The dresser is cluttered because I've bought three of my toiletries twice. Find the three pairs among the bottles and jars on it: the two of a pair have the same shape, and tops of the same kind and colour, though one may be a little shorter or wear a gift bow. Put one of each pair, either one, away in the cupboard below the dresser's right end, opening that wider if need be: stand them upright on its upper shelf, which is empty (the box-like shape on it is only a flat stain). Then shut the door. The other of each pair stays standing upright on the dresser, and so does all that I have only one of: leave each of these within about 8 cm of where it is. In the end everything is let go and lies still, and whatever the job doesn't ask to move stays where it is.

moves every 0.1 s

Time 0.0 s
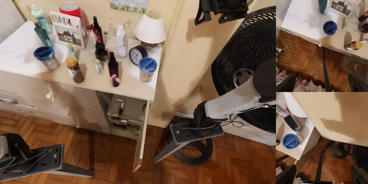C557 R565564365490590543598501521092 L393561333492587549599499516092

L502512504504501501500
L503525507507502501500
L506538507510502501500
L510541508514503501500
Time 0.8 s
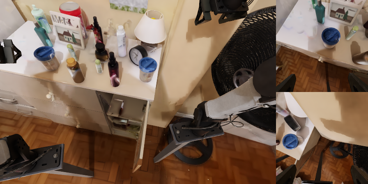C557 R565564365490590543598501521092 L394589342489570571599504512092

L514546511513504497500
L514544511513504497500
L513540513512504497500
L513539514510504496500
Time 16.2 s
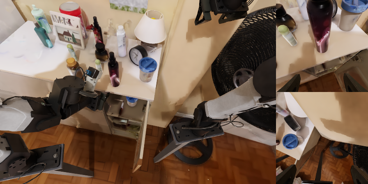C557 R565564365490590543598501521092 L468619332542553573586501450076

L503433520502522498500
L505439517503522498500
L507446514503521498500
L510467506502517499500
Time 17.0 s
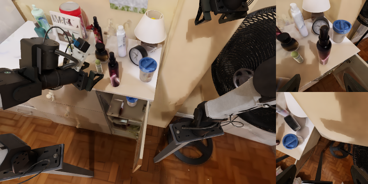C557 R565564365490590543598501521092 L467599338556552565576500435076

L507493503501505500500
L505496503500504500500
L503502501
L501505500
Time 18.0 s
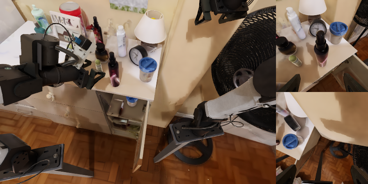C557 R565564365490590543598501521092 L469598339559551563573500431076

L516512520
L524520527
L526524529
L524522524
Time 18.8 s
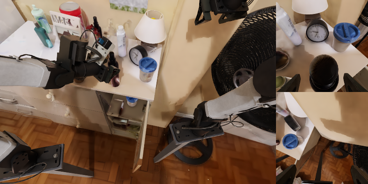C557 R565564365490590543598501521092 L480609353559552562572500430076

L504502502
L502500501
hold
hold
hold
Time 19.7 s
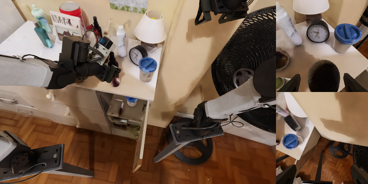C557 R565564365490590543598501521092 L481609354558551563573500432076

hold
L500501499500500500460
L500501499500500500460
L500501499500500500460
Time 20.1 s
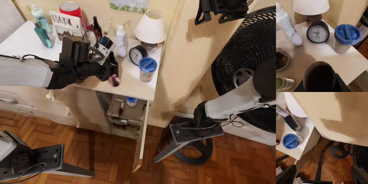C557 R565564365490590543598501521092 L481609354558551563573500432043

L500501499500500501460
L500501499500500501460
L500501499500500500460
L500485495
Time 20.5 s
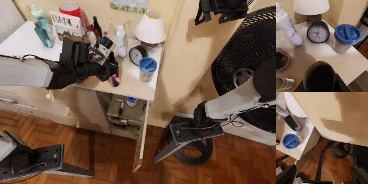C557 R565564365490590543598501521092 L481609354558551563574500432043

L499470492
L500459473499498501490
L503450460502497500490
L507461452504495497490
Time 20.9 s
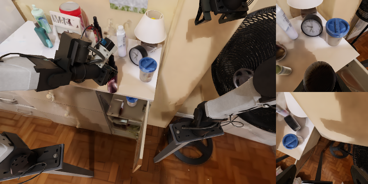C557 R565564365490590543598501521092 L483602342556558559572500431043

L505481452504492497490
L500521459501490499490
L496552467499488501490
L496565481499487501490
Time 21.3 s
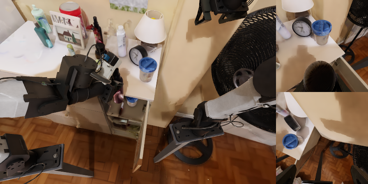C557 R565564365490590543598501521092 L488606328557552563574500433043

L497571488499488502490
L496573494499488503490
L496571495499490503490
L496568497500491503490
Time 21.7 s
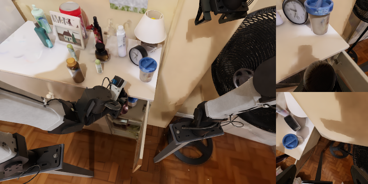C557 R565564365490590543598501521092 L492627325553550568579499439043

L496567497500491503490
L496569498500492504490
L498568499500492503490
L503565503502492501490
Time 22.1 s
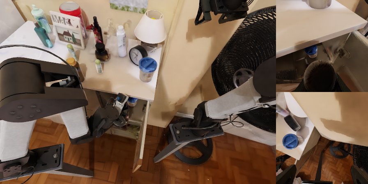C557 R565564365490590543598501521092 L494651324549551571582500443043

L509561506503493499490
L508561509503493500490
L507561511503493500490
L508558518503494500490
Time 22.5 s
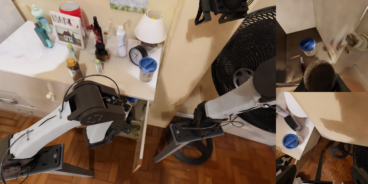C557 R565564365490590543598501521092 L499673326546548575585501447043

L508556523503494500490
L508545538502496500490
L506534552501497501490
L505520561499499503490
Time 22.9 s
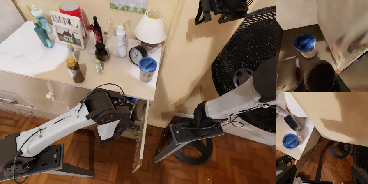C557 R565564365490590543598501521092 L503689339542547578588500453043

L509512559497503504490
L510511541497505503490
L509513525498506502490
L505517508498506503490
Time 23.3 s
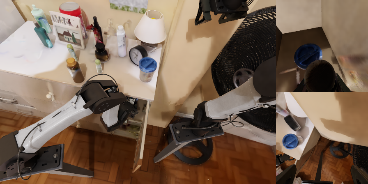C557 R565564365490590543598501521092 L506692354541549577588500453042

L500521499498505504490
L497515499498503503490
L496508501499502502490
L497503502
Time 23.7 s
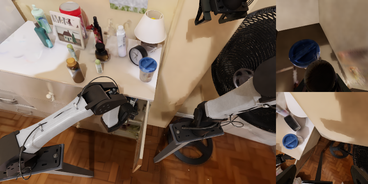C557 R565564365490590543598501521092 L507695353543550575587500450043

L497503502
L496503502
L496503502
L496503502
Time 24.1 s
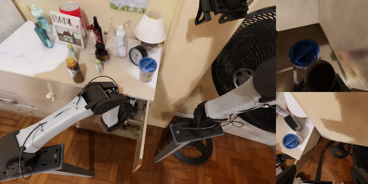C557 R565564365490590543598501521092 L506695353543551575587500450042

L497503501
L498502499
L499502498
L499502499
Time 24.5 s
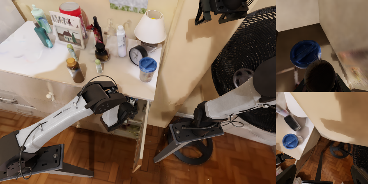C557 R565564365490590543598501521092 L506695354543551575586501450042

L498502499
L499502499
L499502499
L499502499
L499502499
L499502499
L499502499
L499502499500500501529
L499502499500500501529
L499501499500500500524
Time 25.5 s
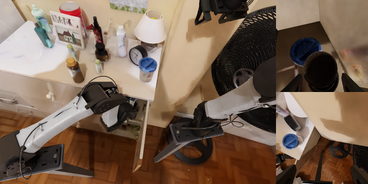C557 R565564365490590543598501521092 L505697353542552574586502450070

L502497501
L503494502
L503495502
L503495502
L503495502
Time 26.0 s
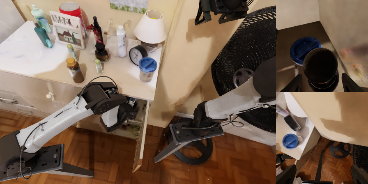C557 R565564365490590543598501521092 L505697353542552574586502450070

L503496501
L502496501
L502496501
L502497501
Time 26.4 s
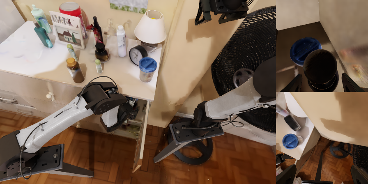C557 R565564365490590543598501521092 L505697353543551574586501450070

L502497501
L502497501
L502498501
L502497501
L502497501
L502498501
L501498501
L502498501
L502498501
L493488486
L485478471
L473478455500498500500
L471483446500495500500
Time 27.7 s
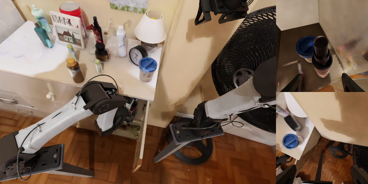C557 R565564365490590543598501521092 L500690343545550574586500448070

L464478448499489502500
L459468455498484502500
L462446476500480500500
L465434490500479498500
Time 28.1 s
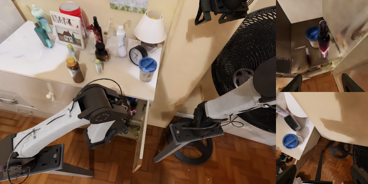C557 R565564365490590543598501521092 L490680327535555575589503455070

L466430500499479498500
L467430503499479498500
L469434504499480498494
L472436505499482497494
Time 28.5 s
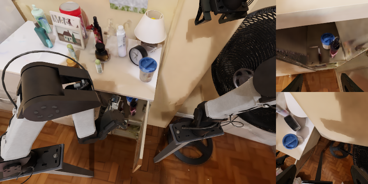C557 R565564365490590543598501521092 L482657327521560577596504471066

L473441506499483497500
L472445507499483497500
L471447512499482497500
L474447516499482497500
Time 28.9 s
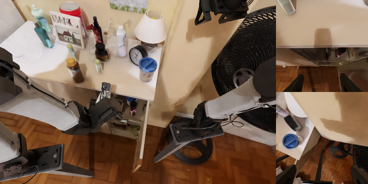C557 R565564365490590543598501521092 L473639327508565576599506485065

L480444532499480496500
L484443545499479495500
L484449556498479495500
L485457558497480495500
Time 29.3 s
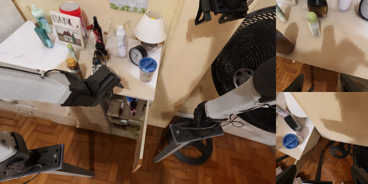C557 R565564365490590543598501521092 L466621342492568573600504507065

L488466552496483496500
L491476546496486497500
L495494527496491499500
L497504513497495500500
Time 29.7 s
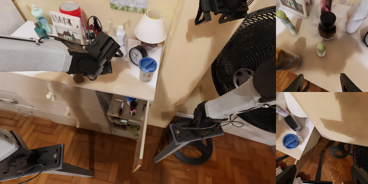C557 R565564365490590543598501521092 L464611355485570570598500521065

L499509503497498501500
L498509502498498502500
L498508503498498502500
L498508503498498502500
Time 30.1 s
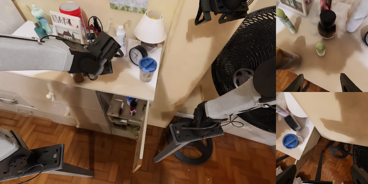C557 R565564365490590543598501521092 L464612355485571569598500521065

L498506502
L498503502
L499500502
hold
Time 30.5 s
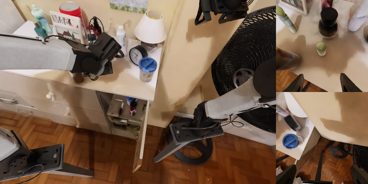C557 R565564365490590543598501521092 L464613355484571568598501522065

hold
hold
hold
L496512509
L494524518
